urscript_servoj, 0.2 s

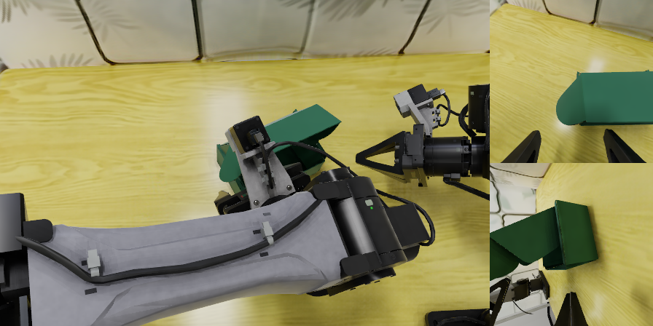R joints 5 83 29 0 -56 30, 261 -142 81, 25 86 -45, 3 -47 -88, 0. L joints -77 105 84 -82 -46 -105, 191 48 157, 67 32 -67, 40 -91 -3, 63. Camera 5 65 635, 42 -3 -91, -5 -100 1
servoj([0.0843, 1.4552, 0.4981, -0.0021, -0.9827, 0.5254]) # right
rq_move(255) # right
servoj([-1.3387, 1.8402, 1.4709, -1.4226, -0.8003, -1.8402]) # left
rq_move(80) # left

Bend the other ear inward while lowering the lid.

servoj([-1.2909, 1.8272, 1.4142, -1.2831, -0.8337, -1.7655]) # left
rq_move(101) # left
